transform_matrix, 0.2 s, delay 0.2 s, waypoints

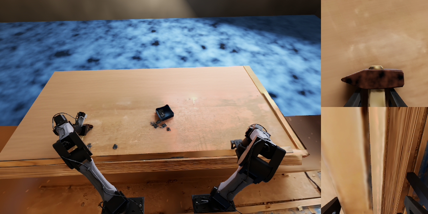R 234 -429 15, -5 3 -100, -100 0 5, 88. L 456 539 14, 55 -12 -83, -20 -98 1, 36. Camera -68 36 888, 62 -2 -78, -4 -100 -1
right matrix: 0.000 -0.999 -0.046 0.234 -0.999 -0.002 0.035 -0.429 -0.035 0.046 -0.998 0.015; gripper: 0.088
left matrix: 0.811 -0.203 0.549 0.456 -0.163 -0.979 -0.121 0.539 0.562 0.009 -0.827 0.014; gripper: 0.036

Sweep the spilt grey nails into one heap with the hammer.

left matrix: 0.783 -0.099 0.614 0.464 -0.106 -0.994 -0.025 0.539 0.613 -0.045 -0.789 0.045; gripper: 0.025
